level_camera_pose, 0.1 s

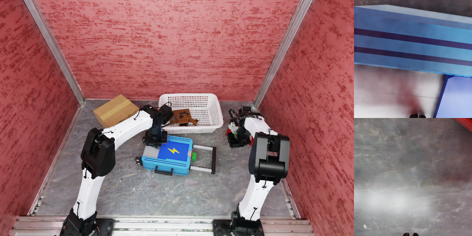R 301 818 500, -6 99 8, 99 5 10, 0. L -83 788 476, 2 100 1, 100 -2 -2, 0. Camera 882, 1 77 64, 100 -1 0
R575704375494599508599505510000 L479697369502600501600498498000

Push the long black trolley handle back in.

R569700367499600508600501497000 L476703367496600494600504498000
